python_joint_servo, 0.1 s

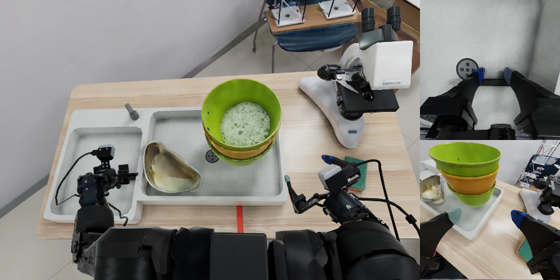R joints -44 30 12 115 17 22 10, 231 -162 195, 83 44 -35, 49 -87 8, 101. L joints -16 -41 6 41 -34 -20 27, 288 398 20, 50 4 -87, 7 -100 0, 39. Camera -4 10 864, 43 9 -90, 2 -100 -9
right.servo_j([-0.770, 0.527, 0.212, 2.008, 0.298, 0.381, 0.173])
right.gripper.move(0.101)
left.servo_j([-0.284, -0.708, 0.105, 0.713, -0.594, -0.344, 0.468])
left.gripper.move(0.039)

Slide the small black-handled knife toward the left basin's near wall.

left.servo_j([-0.186, -0.747, 0.078, 0.801, -0.633, -0.349, 0.533])
